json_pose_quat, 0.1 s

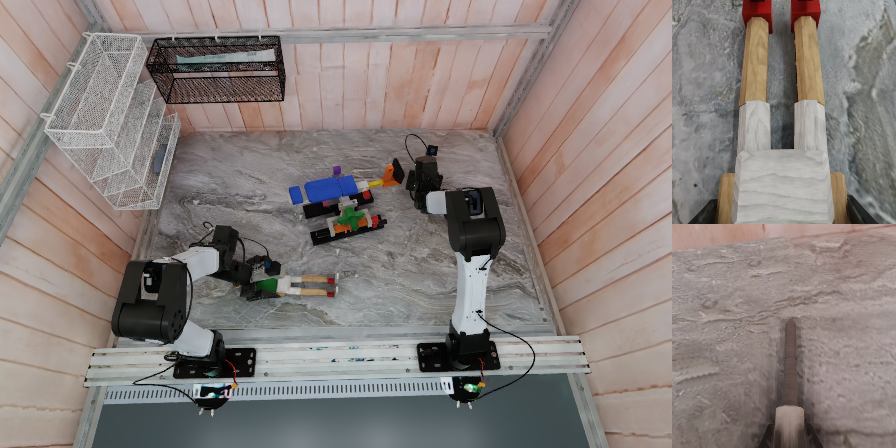R 565 -297 16, 81 -20 -56, -24 -97 -1, 15. L 199 159 21, -4 -74 -67, -100 7 -2, 66. Camera -148 -5 966, 49 0 -87, -2 -100 -1
{"right": {"position": [0.565, -0.297, 0.016], "rotation": [0.053, 0.875, -0.112, 0.467], "gripper": 0.015}, "left": {"position": [0.199, 0.159, 0.021], "rotation": [0.291, 0.622, -0.670, 0.284], "gripper": 0.066}}

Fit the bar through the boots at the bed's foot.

{"right": {"position": [0.534, -0.294, 0.047], "rotation": [0.061, 0.890, -0.101, 0.440], "gripper": 0.000}, "left": {"position": [0.206, 0.168, 0.064], "rotation": [0.286, 0.614, -0.674, 0.296], "gripper": 0.024}}
